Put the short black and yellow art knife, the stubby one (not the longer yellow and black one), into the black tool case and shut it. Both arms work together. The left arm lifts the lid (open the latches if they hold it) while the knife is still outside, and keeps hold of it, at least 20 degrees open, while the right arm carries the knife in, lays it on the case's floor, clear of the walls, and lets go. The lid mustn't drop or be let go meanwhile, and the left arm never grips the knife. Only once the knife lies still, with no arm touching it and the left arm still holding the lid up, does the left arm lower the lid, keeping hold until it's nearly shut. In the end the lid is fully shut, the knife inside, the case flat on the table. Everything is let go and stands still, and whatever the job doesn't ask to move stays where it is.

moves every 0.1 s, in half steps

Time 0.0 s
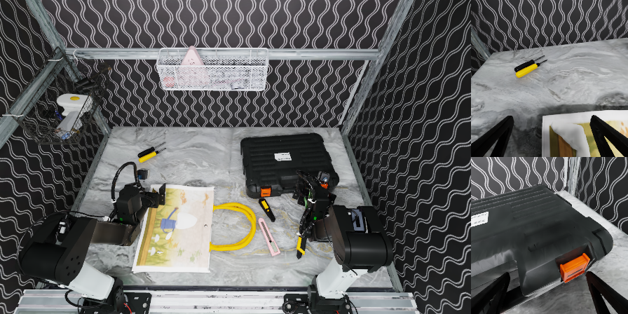C551 R574711383524540588595509470093 L420704382502535594600508494093

R485472468498498499495
R472444436498494499495
R451410425493482496479
R439392439491474495481
R430426452479464493478
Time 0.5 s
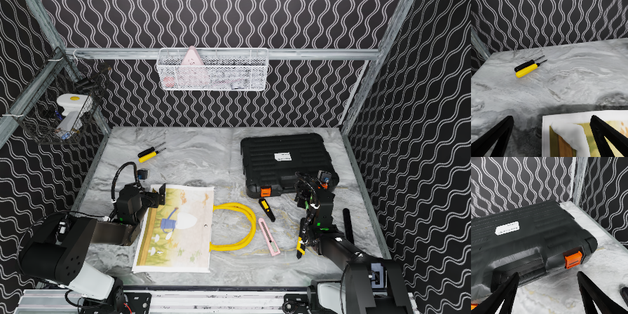C551 R566694374516537591597509479068 L420704382502535594600508494093

R422462459469458491487
R442500468469466491493
R439526466472464490495
R432534467478462491495
R441514479489468494500
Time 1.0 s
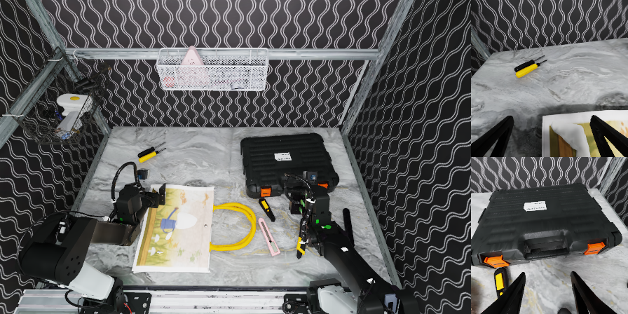C551 R554696367498554584600503500055 L420704382502535594600508494093

R442516481493466496500
R442524481493466496500
R442528481494466495500
R437534478491466495500
R443530479493468496500
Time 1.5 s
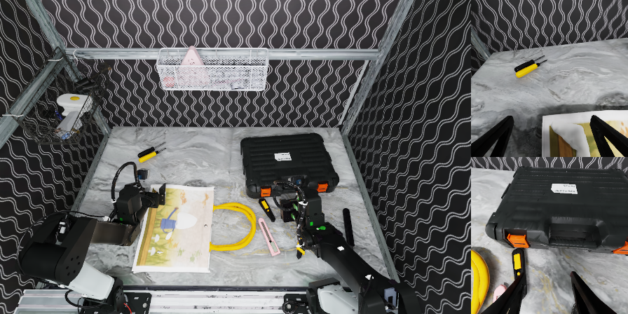C551 R544702363484560578598501520055 L420704382502535594600508494093

R444524482495468497500
R458516485496476498500
R463508490499478497500
R464502490499480497500
R467502490498480499500
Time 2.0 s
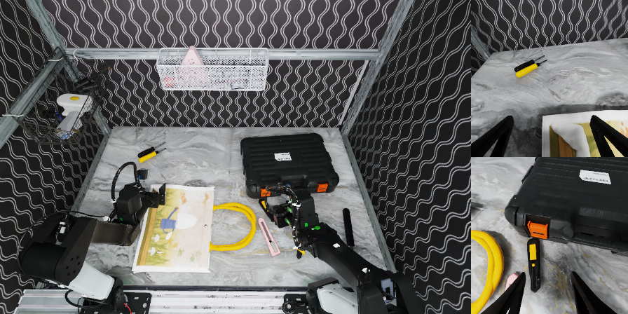C551 R537706360475565572594500533055 L420704382502535594600508494093

R471500491498482499500
R473494495500484500500
R472492497500484500500
R471490499502486501500
R471486503503486499500
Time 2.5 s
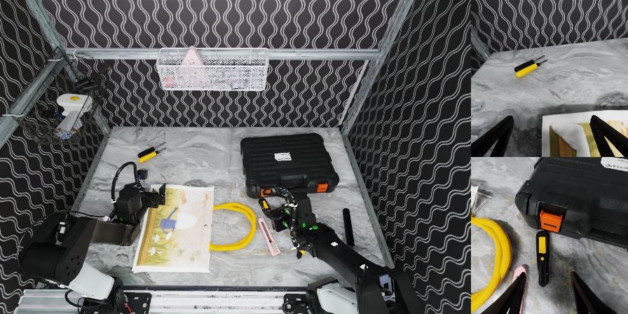C551 R534709357470568567592501540055 L420704382502535594600508494093

R477480506506490501500
R481476510508492502500
R487474511508494502500
R486474513508494502500
R486474513507496504500
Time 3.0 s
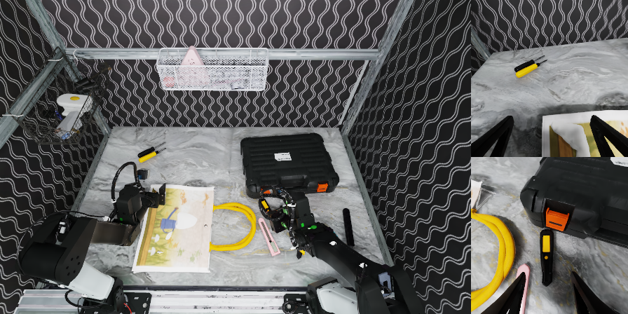C551 R533710357469569565591501542055 L420704382502535594600508494093

R486474513509496505500
R490478511507496504500
R492486507505498503500
R495488506
R497490505
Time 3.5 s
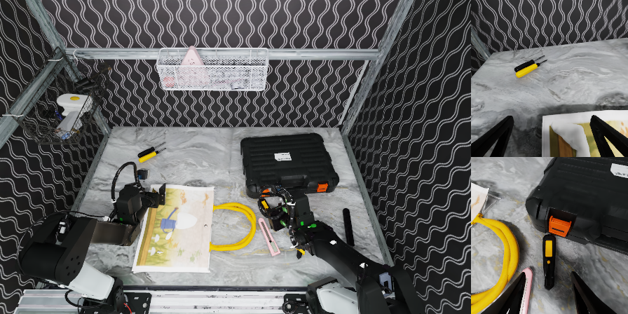C551 R531708358467568566590501544055 L420704382502535594600508494093

R500492504
R501494503
R501494503
R501496503
R502496501
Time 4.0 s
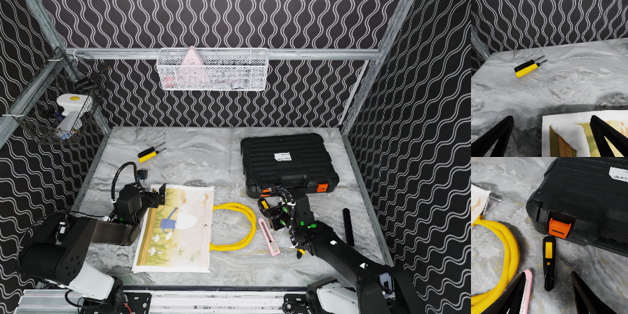C551 R531707358467567567590501544055 L420704382502535594600508494093

hold
hold
hold
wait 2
R496526512
R491546522
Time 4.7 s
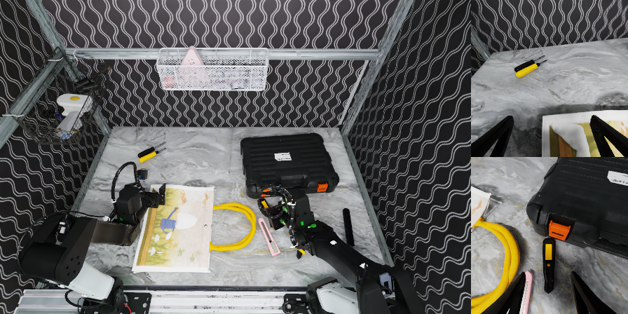C551 R531707360467566567590501544055 L420704382502535594600508494093

R492548520
R493548519500498500495
R493540519503498499495
R493548514
R494548508
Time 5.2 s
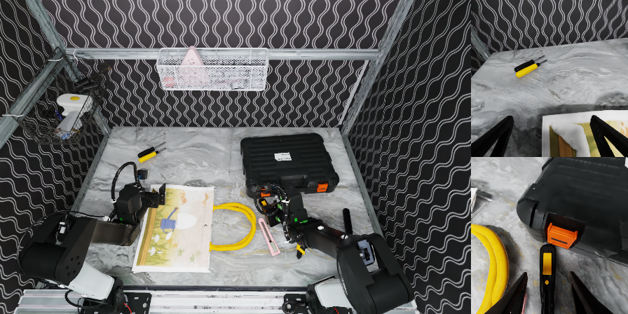C551 R529715365466566567590501544050 L420704382502535594600508494093

R496534503
R498532499
R499532497
R498538495
R499538493495500497500
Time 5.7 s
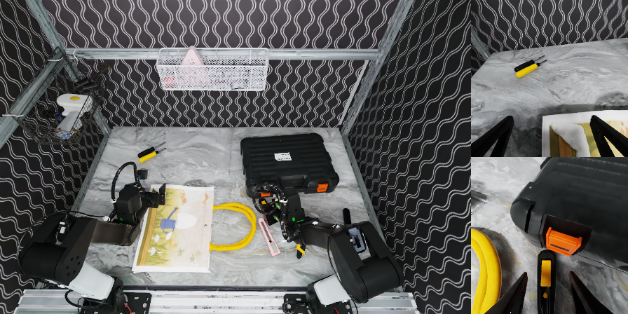C551 R528717368466565568590501544050 L420704382502535594600508494093

R499534493
R499534493
R500532491
R501530489495500497500
R501526489495500497494
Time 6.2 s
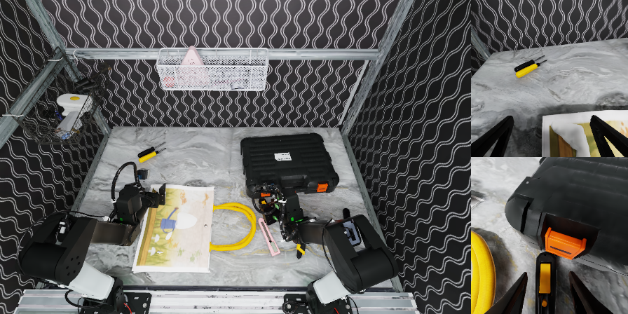C551 R527719369466564569590501544049 L420704382502535594600508494093

R500524487495500497494
R501526485493500496488
R501526485493500496488
R503526486493500496488
R503524486493500496488
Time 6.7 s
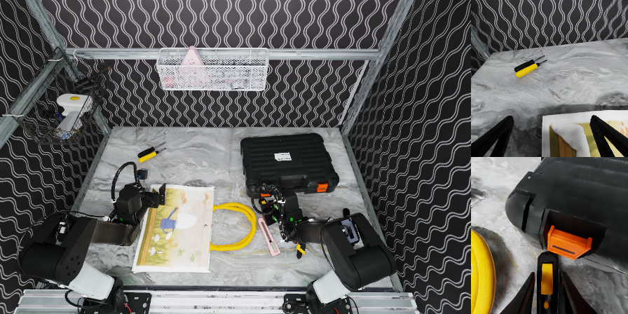C551 R527720368466565568589501545030 L420704382502535594600508494093

R504516488495500497488
R505512491496500498488
R503512490496500498494
R503512490496500498494
R505512491495500497494
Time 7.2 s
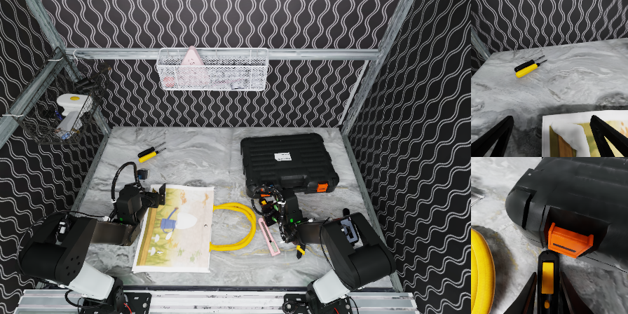C551 R527720368466564568589500545028 L420704382502535594600508494093

R505512491495500497504
R505512491
R502512492
R502512492
R504510493
R504510493
R504510493
R504510493
R502510492
R504508493
R503508495
R503508495
R503508495
R503508495
R503506495
R503508495
R503506495
R503506495
R503506495
R503506495
R506502488 L530500495501506498500
R511498479 L559500490502514496500
R513492471 L583500487502518496500
R515476472 L590500484503520495495
R514460478 L585502483503516495495
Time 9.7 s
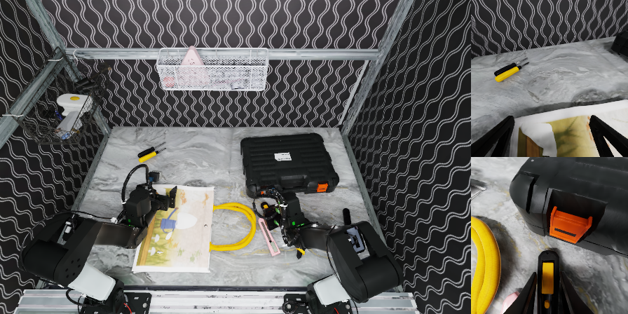C551 R529720363467568565589501545028 L434704380514535593598507483090

R512444486505502503500 L583500484505516494500
R514432494512504504500 L583498487505514494500
R516420504520506506500 L582494489506514492500
R518408514525506508500 L583490491506514492500
R519398524533510510500 L586484495509516491500
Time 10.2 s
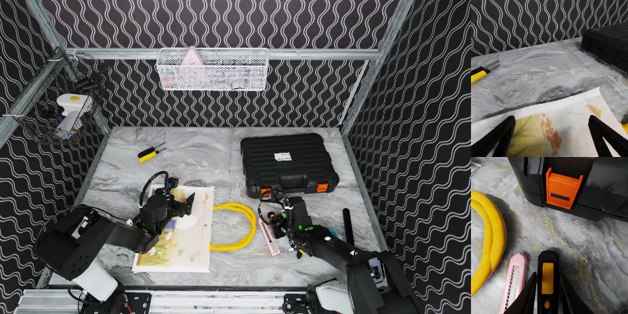C551 R535719353471576558591502542028 L452706375528534590595505469088

R522392532541510512500 L588484496509516491500
R521390533544512511500 L589484494507516490500
R524390540545514512500 L591484493507516490500
R526386545548514511500 L591484493507516490500
R531386550548516511500 L590488492506516492500
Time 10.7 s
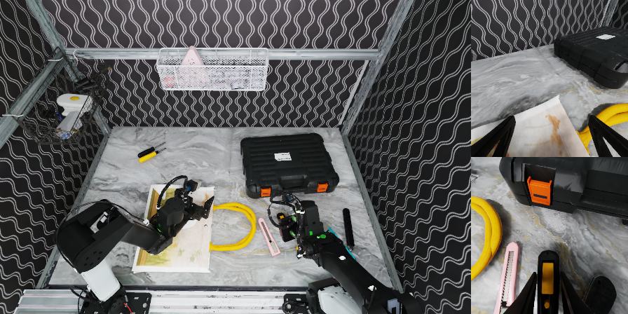C551 R542713349476574563594502534028 L470705373541530586590503456088

R530386554548516511500 L588490492506516492500
R530386559551516511500 L589490490506516492500
R531386561552516509500 L590490491505518491500
R531390566554516510500 L593492490505518491500
R531396570554516508500 L592492492505518491500
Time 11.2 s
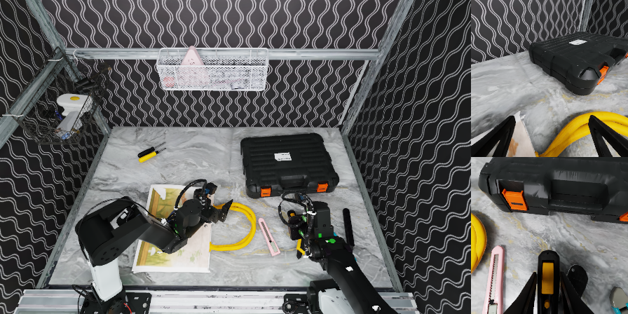C551 R551709350483571569597501522028 L488705370553526581583502445088

R528400571554514508500 L586496491504518493500
R517396572557510507500 L565496491503514495500
R514396577559508508500 L551504502503510495500
R511400578557506507500 L545510510502508496500
R513404579557506507500 L543516513502506496500
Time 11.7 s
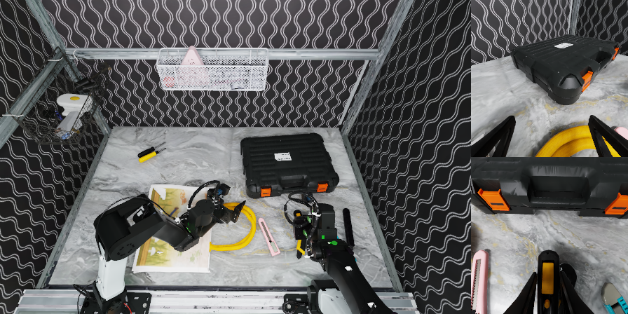C551 R556712351488570571599501515028 L499706371558524578580501440088

R510400577558504505500 L537512510502506496500
R508396576558504505500 L533506506502506496500
R505392577559502504500 L529502506502506496500
R506392575557502503500 L527502505502506496500
R505394573556502504500 L528504503502506496500
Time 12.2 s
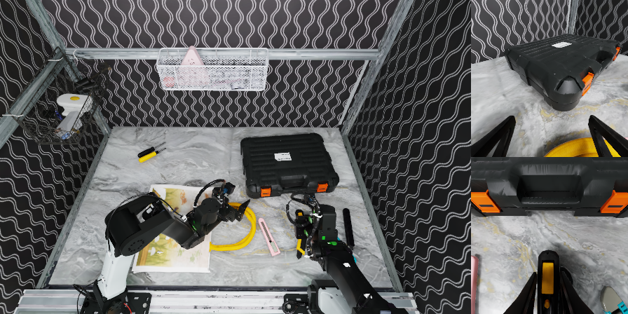C551 R558713352490568573599502512028 L503708374559523577579501439088

R507396573556504504500 L528508503499506497500
R505396573555502504500 L526506502501506498500
R503392569555502502500 L521504499
R501388568555500502500 L515504497
R501388568554500501500 L512502495
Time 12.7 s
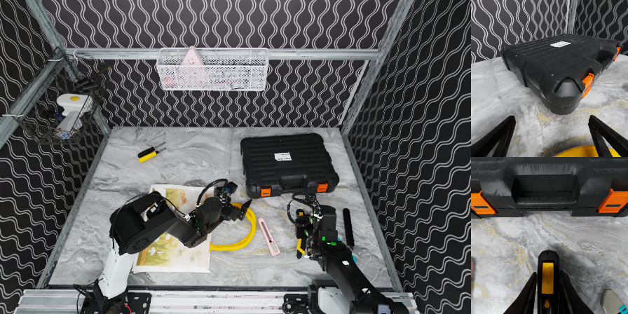C551 R558714353491567574599502511028 L505709375560523577579501438088

R502388566553500503500 L512500495
R500388565553500503500 L512500495
R501392564551500502500 L512500495
R499400558546500502500 L508500497
R500414552540500501500 L504498500
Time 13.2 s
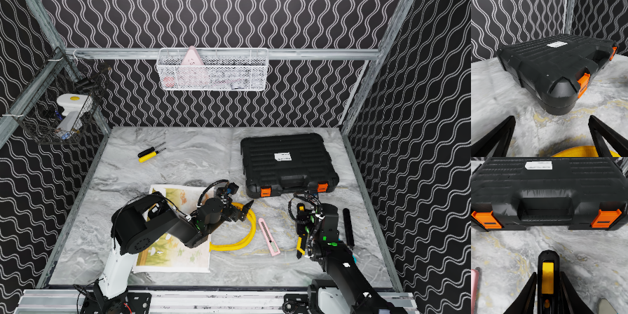C551 R558708357490559580599502511028 L507709374562523576577500437088

R501430541532500499500
R500446531525500499500
R500462522519500499500
R501474516514500498500
R502482510509500500500
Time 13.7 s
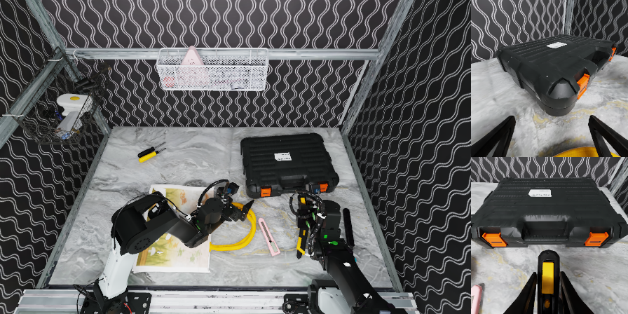C551 R558701361490549586599501511028 L507709374562522575577500437088

R502490505
hold
hold
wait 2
L511502510
L522504518
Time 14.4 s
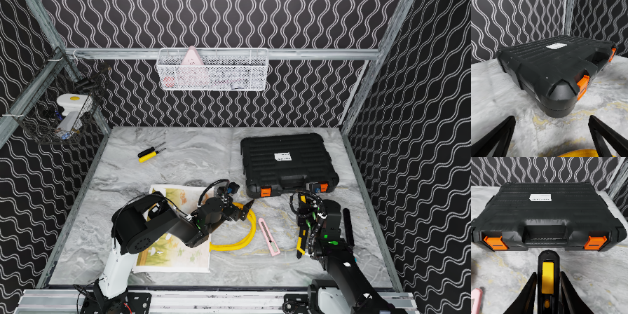C551 R558700362490548587599501511028 L508709375562521576577500437088

L530508525
L526516523496502503500
R501504498 L519520516495502504500
R501504498 L513522514495502506500
L510520512495500506500
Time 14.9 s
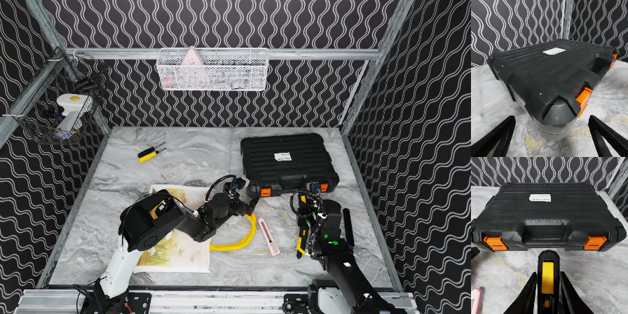C551 R558700362490548587599501511028 L514708379563520575577500436088

L510520512495500504500
R498504499 L504518509495500504500
R498504499 L503520508495500504500
R498504499 L503518508495500504500
L504516509
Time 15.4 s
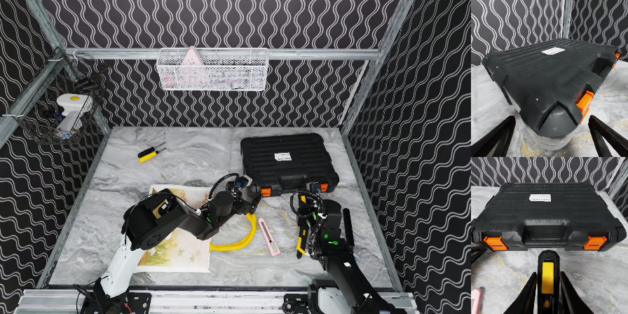C551 R558700362490548587599501511028 L516709381563520575577500436088

L504516509
L502516505495500504500
L498516504495500504500
L495516502495500504500
L496514500
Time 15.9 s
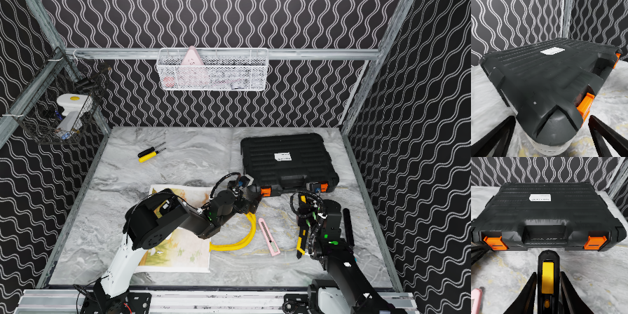C551 R558700362490548587599501511028 L517709381563520575576500435088

L495514502
L495514502
L495512502
L495510502
L496506503
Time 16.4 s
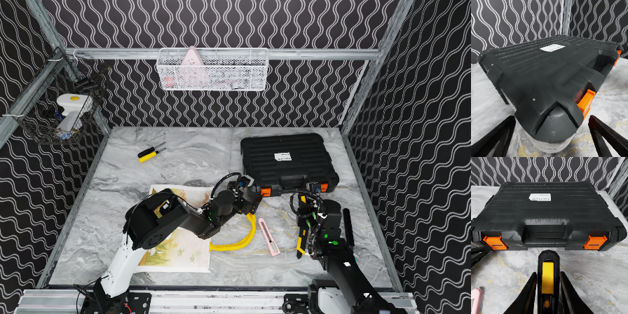C551 R558701362490548587599501511028 L516711381563522574576500435088

L496504503
L496502503
hold
hold
hold
hold
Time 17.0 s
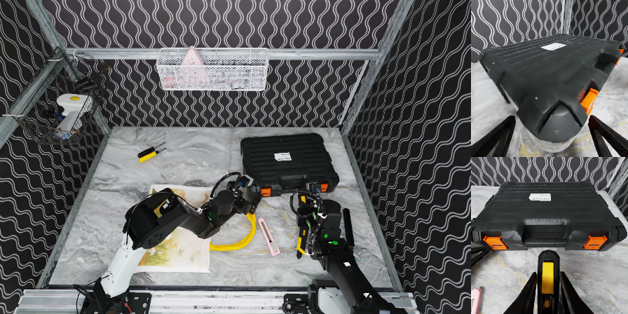C551 R558701362490548587599501511028 L516711381563523574576500436088

L498500499500498500460
L496500500500498500460
L498482499500498500460
L499464497500498500460
L499464497500498500460
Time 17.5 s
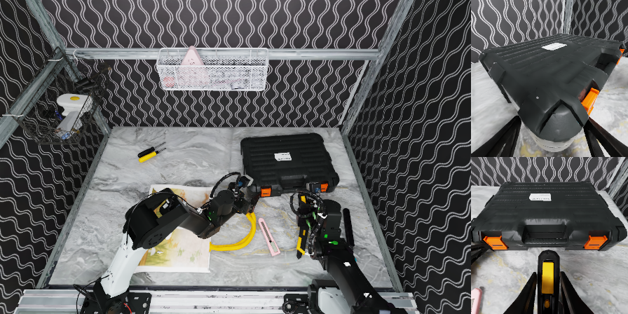C551 R558701362490548587599501511028 L516711382562523575577500436074

L499466497
L499466497
L499466497
L499462497499498497490
L501460498495498497490
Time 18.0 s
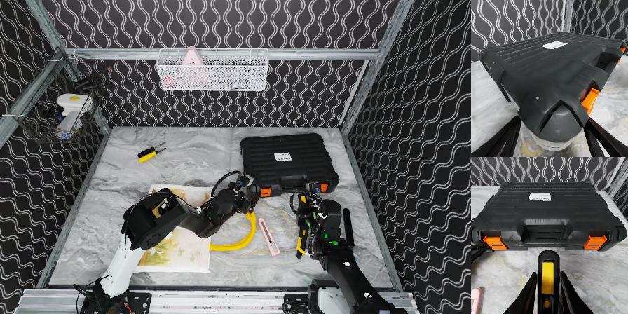C551 R558701362490548587599501511028 L516711381562526574577500436074

L500452500491500495490
L502444501490500493490
L503436504491500491490
L504430505491500486490
L507422508491498482490
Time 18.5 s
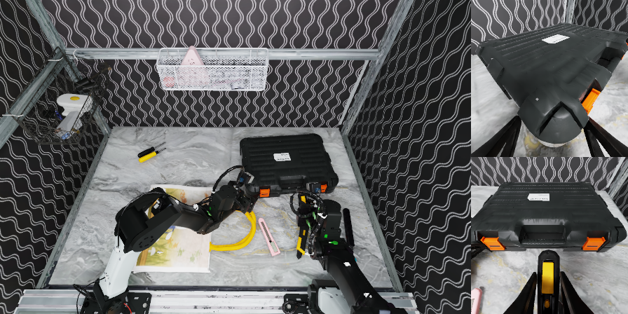C551 R558701362490548587599501511028 L514710381560534572577499436074

L508412511493498478490
L508412511493498478490
L507412513494498477490
L509412514494498477490
L508412515495496475490
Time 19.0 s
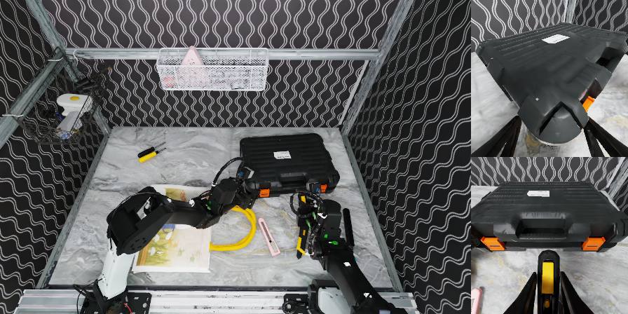C551 R558701362490548587599501511028 L514706381560539570577494437074

L508412515497496476490
L508412515498496474490
L508414515499496475490
L508416515500496473490
L508422515502496474490
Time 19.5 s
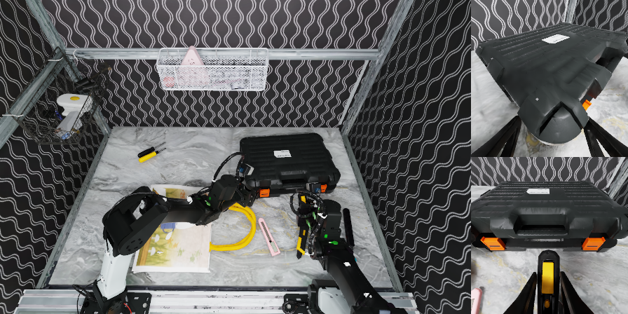C551 R558701362490548587599501511028 L514704382560541568577492437074

L508426515502494474490
L508426515502494474490
L508426515502496474490
L508426515502496474490
L508428515504494475490
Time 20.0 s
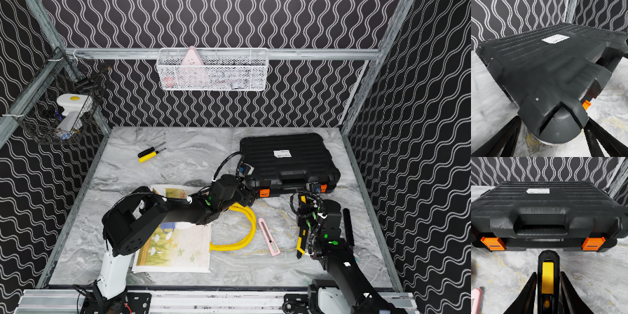C551 R558701362490548587599501511028 L514704382560541568577491437074

L508428515504496475490
L508430515504496475490
L509434514504494475490
L509438514506496476490
L508448511506496480490
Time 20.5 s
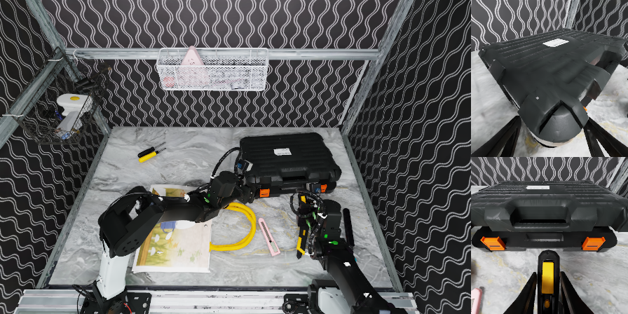C551 R558701362490548587599501511028 L514699382561540568577486438074

L509460509507498486490
L508470506508498488490
L509478505508500493490
L509482505509500496490
L507484504509500496490
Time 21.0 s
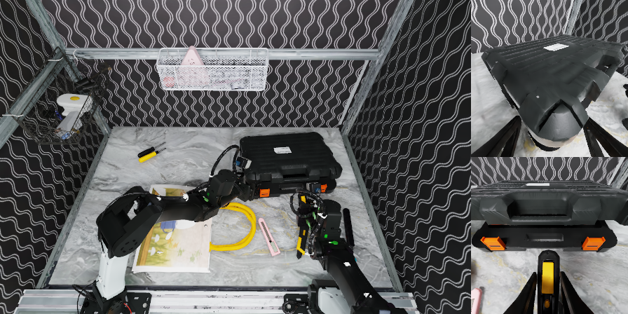C551 R558701362490548587599501511028 L514697383562537569578483440074

L507486504508500497490
L508488502508502497490
L506492501507502499490
L507494499506502501490
L507496499505504503490
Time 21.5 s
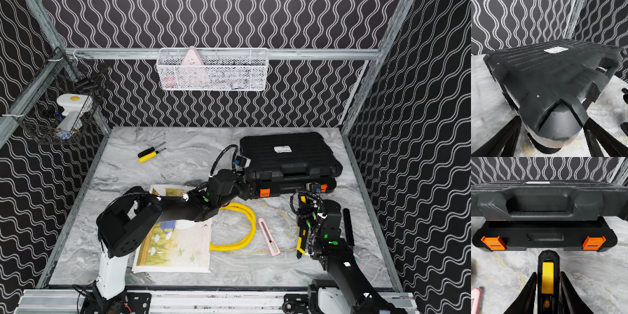C551 R558701362490548587599501511028 L515695384562535570578481440073

L505498498505504503490
L504498500505504503490
L505498498505504503490
L505498498505502503490
L504498500505502503490
L504498502505502503490
L501498503505502503490
L501498503505502503490
L504498502505502503490
L504498502505502503490
L504498502505502503490
L501498503
L501496503
L502502501505502503514
L502510501505502503514
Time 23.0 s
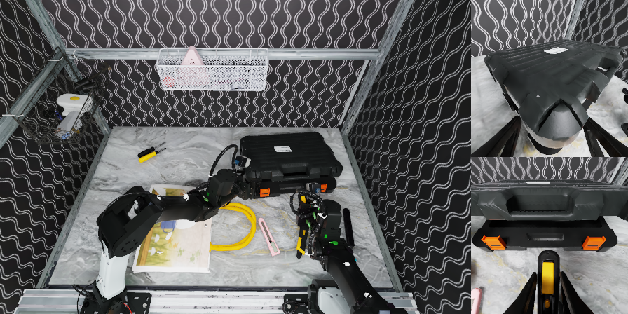C551 R558701362490548587599501511028 L516692385564529572577483439080

L491504491504500500513
L470556471483496507500
L454610458464496517500
L456632459457496523500
L464638465453496525500
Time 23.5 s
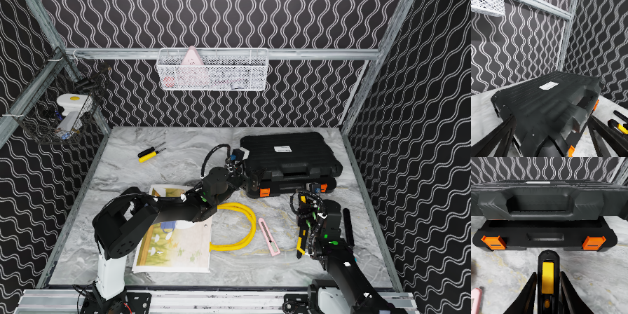C551 R558701362490548587599501511028 L516676386567507574574487434086

L470644471450496526500
L469648473449496528500
L469650473449496528500
L469652473449496530500
L471644474449496528500
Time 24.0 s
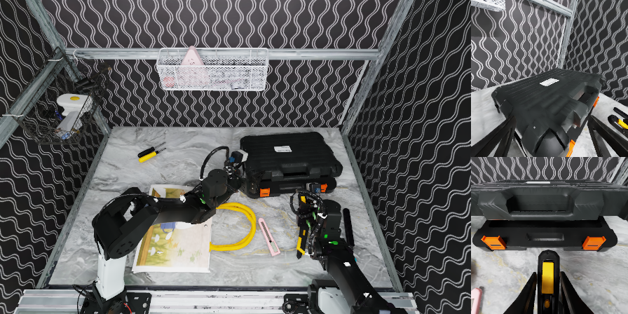C551 R558701362490548587599501511028 L515680384566510574575486435086

L473622475456496524500
L474598473463496519500
L475574474471496517500
L477558475477496515500
L478552477480496512500
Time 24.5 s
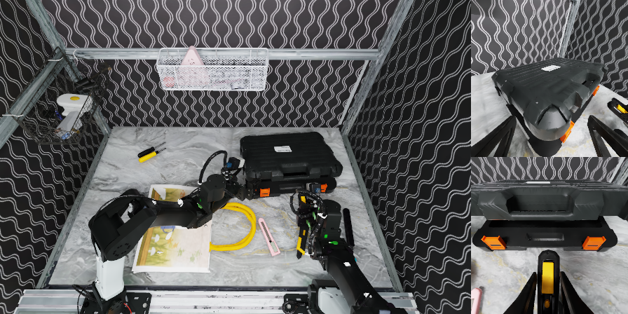C551 R558701362490548587599501511028 L512686381566517573575482437086

L479552480480496512500
L481556485479496514500
L485556490479496514500
L488556492481498515500
L488558492480498517500
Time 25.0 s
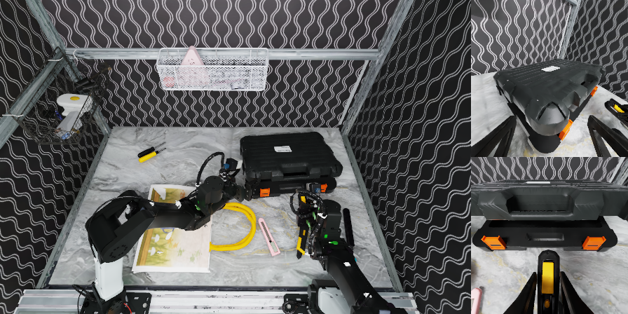C551 R558701362490548587599501511028 L511685380566516574575481437086

L488558492480498517500
L488560492480498517500
L488560492480498517500
L490556493482498518500
L492546494485498517500
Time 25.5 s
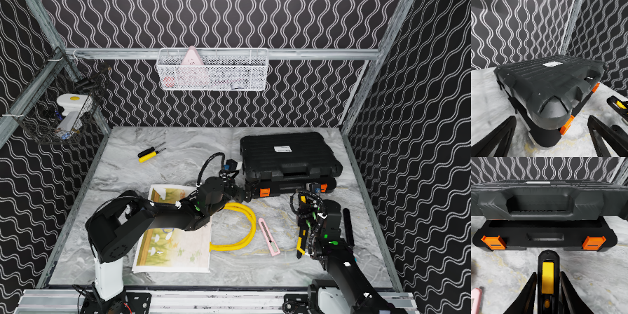C551 R558701362490548587599501511028 L510689379565521573576480438086

L494538495486500513500
L496528495491500509500
L497516496495500506500
L499506497
hold
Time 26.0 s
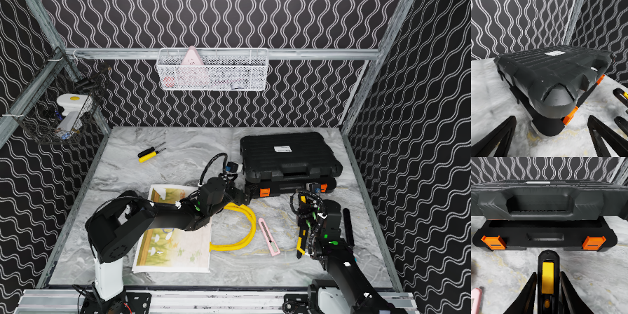C551 R558701362490548587599501511028 L509693379563528572577481440086

hold
L502496501
L502496501
L502496501
L502496501
L501496503
L501496503
L501496503
L501496503
L495496502513506505500
L489494499527512514500
L483496498536516521500
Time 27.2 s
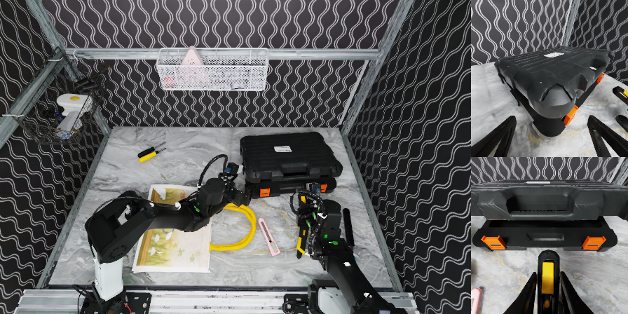C551 R558701362490548587599501511028 L509693378564525572576487437086

L483498493541520526500
L480494499545522526495
L479490501547522527495
L481490497547524527495
L482492495547524527500
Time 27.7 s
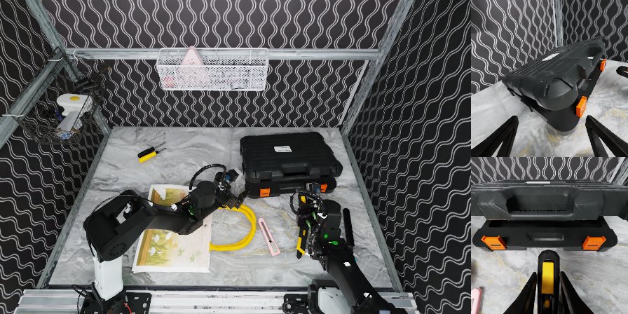C551 R558701362490548587599501511028 L505692377569518570569516429081

L485494494547526527500
L487496495547526527500
L489498499546526528500
L491504500546524528500
L493514501545524530500
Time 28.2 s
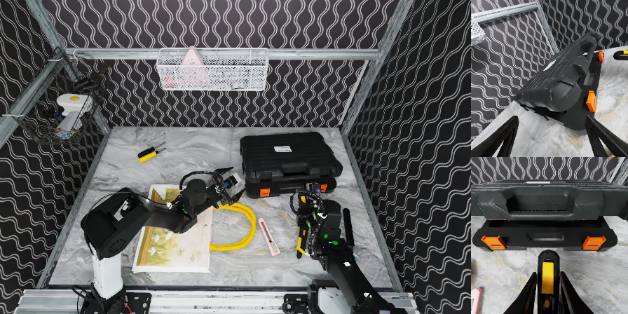C551 R558701362490548587599501511028 L503688378575509565555545430080

L496522500544524532500
L496534503542526533495
L496536503541526535495
L496534503541526535500
L498526504542526533500
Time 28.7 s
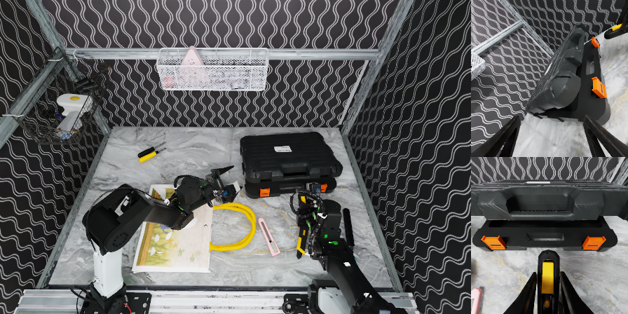C551 R558701362490548587599501511028 L501689379581508558536571440076

L502522505542526531500
L503524508543526529500
L508528511542524531500
L513532514541524530500
L518530514534522526500
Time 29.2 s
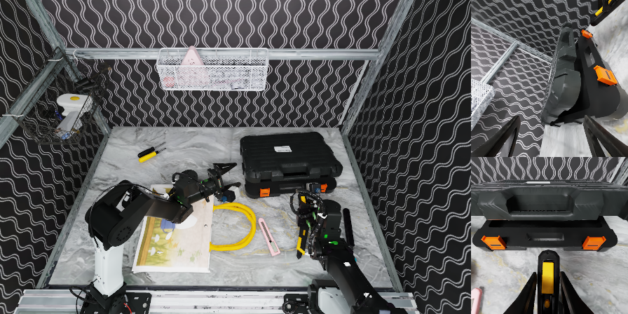C551 R558701362490548587599501511028 L502688382587505549517590460076

L519536512524518524500
L515542510514514521500
L512544511509512518500
L512546511507510517500
L511546513505510516500
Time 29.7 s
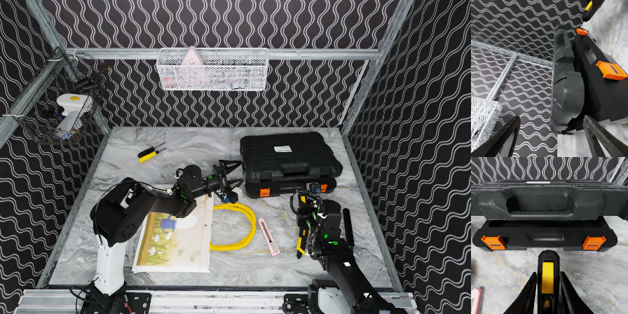C551 R558701362490548587599501511028 L506688383589505545508596473076

L506544510500508513500
L502544505496506512500
L498542504493504510500
L496542503492504507500
L498540504490504506500
